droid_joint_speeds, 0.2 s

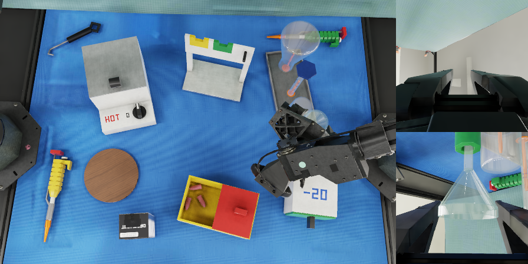R joints 13 6 34 -27 88 -30, 48 -238 115, 55 -43 -72, 62 79 1, 50. L joints 21 -25 22 -25 -36 -81, 179 114 585, 51 -65 56, -3 64 76, 25. Camera -180 4 819, 27 0 -96, 3 -100 1

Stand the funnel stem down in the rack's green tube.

[0.00, 0.07, 0.03, 0.00, -0.09, 0.05, 0.88, 0.00, 0.00, 0.00, 0.00, 0.00, 0.00, 0.62]
